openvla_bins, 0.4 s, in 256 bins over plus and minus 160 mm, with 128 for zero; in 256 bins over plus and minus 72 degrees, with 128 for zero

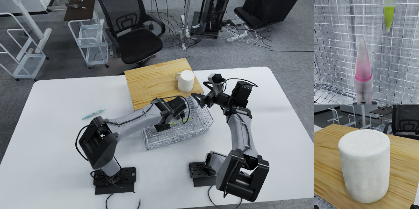R 200 -72 762, -70 -45 55, 70 -59 41, 91. L 9 85 819, -10 20 97, 25 95 -17, 12. Camera 854, -1 -52 -85

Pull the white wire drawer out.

121 129 133 127 127 126 255 121 147 159 126 125 129 0
